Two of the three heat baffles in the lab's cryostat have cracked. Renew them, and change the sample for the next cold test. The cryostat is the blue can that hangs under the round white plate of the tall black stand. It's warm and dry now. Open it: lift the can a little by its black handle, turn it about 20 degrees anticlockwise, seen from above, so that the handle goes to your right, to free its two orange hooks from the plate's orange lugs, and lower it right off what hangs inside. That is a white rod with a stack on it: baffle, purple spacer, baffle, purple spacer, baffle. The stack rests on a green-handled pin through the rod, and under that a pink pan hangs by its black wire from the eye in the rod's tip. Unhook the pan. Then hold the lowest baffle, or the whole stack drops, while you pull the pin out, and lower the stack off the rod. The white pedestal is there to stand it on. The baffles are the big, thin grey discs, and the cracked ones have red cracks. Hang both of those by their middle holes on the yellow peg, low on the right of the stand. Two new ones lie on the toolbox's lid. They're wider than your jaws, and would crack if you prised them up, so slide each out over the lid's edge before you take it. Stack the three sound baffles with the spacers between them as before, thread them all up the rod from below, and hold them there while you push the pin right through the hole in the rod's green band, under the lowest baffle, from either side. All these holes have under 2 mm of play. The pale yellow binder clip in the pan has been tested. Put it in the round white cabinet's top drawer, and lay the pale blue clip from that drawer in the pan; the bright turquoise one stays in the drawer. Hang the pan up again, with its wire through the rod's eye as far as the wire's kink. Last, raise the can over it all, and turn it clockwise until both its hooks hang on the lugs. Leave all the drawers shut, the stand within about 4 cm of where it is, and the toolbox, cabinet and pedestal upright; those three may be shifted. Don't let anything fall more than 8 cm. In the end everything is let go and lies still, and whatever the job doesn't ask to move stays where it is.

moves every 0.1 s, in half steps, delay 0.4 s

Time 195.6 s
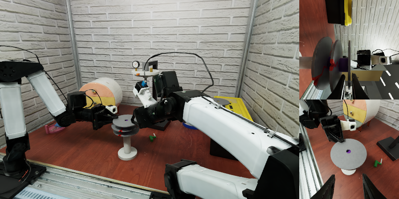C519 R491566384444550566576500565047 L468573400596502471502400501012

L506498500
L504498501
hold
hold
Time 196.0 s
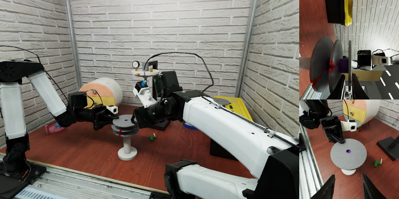C519 R491566384444550566576500565047 L469573400596502471502400501012

hold
L502498500500500498488
L500498500500500500488
hold
hold
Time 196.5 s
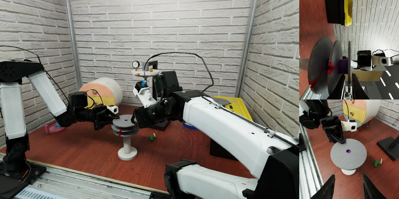C519 R491566384444550566576500565047 L470573400596502471502400501012

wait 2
L500494500497500503497
L498486500495500505497
L497474505497498503497
L494464510500496500497
L483462531503486497497
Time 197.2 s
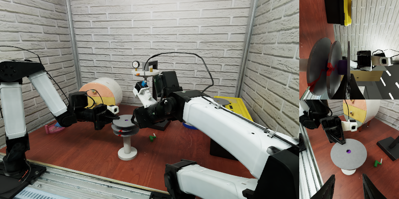C519 R491566384444550566576500565047 L470573400596502471502400501004

L474466550503478495497
L461472574503468495497
L455480582501462498497
L465488556500472498497
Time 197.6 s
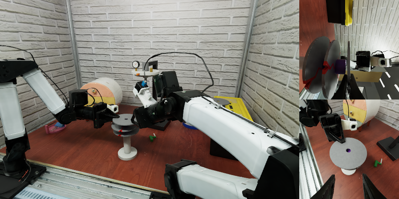C519 R491566384444550566576500565047 L470571400596504472505400503004

R487494522505502503500 L462492553500472498497
R472488544510506506500 L459492558500470498497
R473486546512508507500 L463494549500474498497
R471490547512508507500 L463488549500474498497
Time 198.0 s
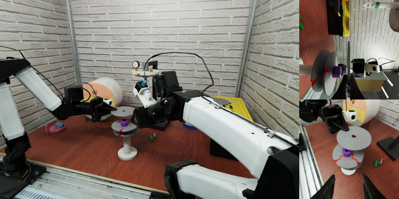C519 R491566384444550566576500565047 L465567411599503487503400502004

R475492541510508508500 L467488541500478498497
R473496540510506508500 L466490544500478498497
R477498533508504506500 L470490537500480498497
R484502525505504505500 L476490527500486498497
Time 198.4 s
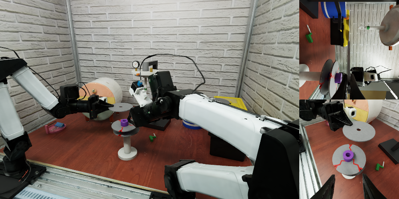C519 R487567388443550566576500565047 L461567420600503501503400502004

R487500520503502503500 L478488520501488496497
R487504516 L480486518503490495497
R487508514500502502500 L481486515503490495497
R488506511 L483486515503492495497
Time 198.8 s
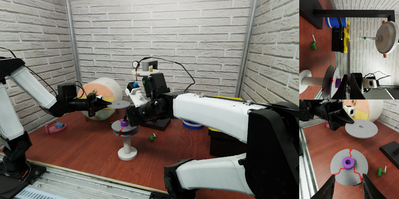C519 R484568392443548567576500565047 L457566426599504510503400502004

R488510511500502502500 L483486513503492495497
R490508511500502502500 L483484513503492495497
R492506508 L486484510503494495497
R496502507 L489484505503496495497
